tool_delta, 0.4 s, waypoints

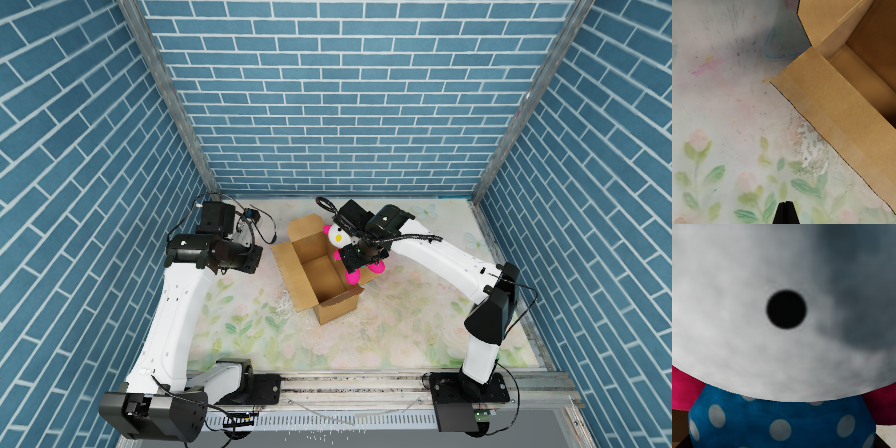R 71 659 417, -10 95 30, 90 -4 43, 72. L -213 612 393, 15 86 49, 96 0 -29, 0. Camera 880, 1 77 64, 100 -1 0

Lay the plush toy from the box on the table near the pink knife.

R449639504504500500494 L500500500
